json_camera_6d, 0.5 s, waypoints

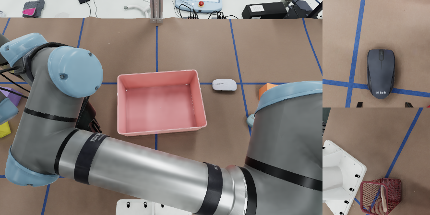R -176 114 504, 25 73 64, -41 -52 75, 33. L -428 -78 670, 6 34 94, 14 93 -34, 62. Camera 684, 1 -34 -94
{"right": {"position": [-0.176, 0.114, 0.504], "rotation": [-0.878, 0.446, -0.173, -0.410, -0.516, 0.752], "gripper": 0.033}, "left": {"position": [-0.428, -0.078, 0.670], "rotation": [0.989, -0.147, -0.006, 0.136, 0.930, -0.342], "gripper": 0.062}}

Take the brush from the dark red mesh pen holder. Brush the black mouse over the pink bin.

{"right": {"position": [-0.163, 0.157, 0.544], "rotation": [-0.865, 0.469, -0.176, -0.427, -0.506, 0.749], "gripper": 0.033}, "left": {"position": [-0.389, -0.064, 0.728], "rotation": [0.865, -0.264, -0.428, 0.117, 0.934, -0.339], "gripper": 0.073}}
